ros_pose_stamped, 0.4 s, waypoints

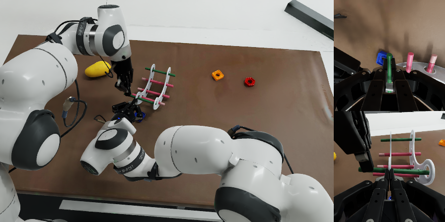R 512 147 95, 91 -26 -31, -27 -96 1, 4. L 549 180 99, -33 -10 -94, 93 -22 -31, 8. Camera 14 -5 929, 48 2 -87, 6 -100 1
right_pose: {position: {x: 0.5117, y: 0.1467, z: 0.0946}, orientation: {x: 0.803, y: -0.108, z: 0.580, w: 0.081}}
right_gripper: {position: 0.0043}
left_pose: {position: {x: 0.5487, y: 0.1804, z: 0.0994}, orientation: {x: -0.763, y: -0.622, z: 0.163, w: 0.068}}
left_gripper: {position: 0.0084}

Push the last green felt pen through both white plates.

right_pose: {position: {x: 0.5115, y: 0.1466, z: 0.0948}, orientation: {x: 0.805, y: -0.110, z: 0.577, w: 0.080}}
right_gripper: {position: 0.0000}
left_pose: {position: {x: 0.5482, y: 0.1740, z: 0.0984}, orientation: {x: -0.763, y: -0.622, z: 0.163, w: 0.068}}
left_gripper: {position: 0.0002}
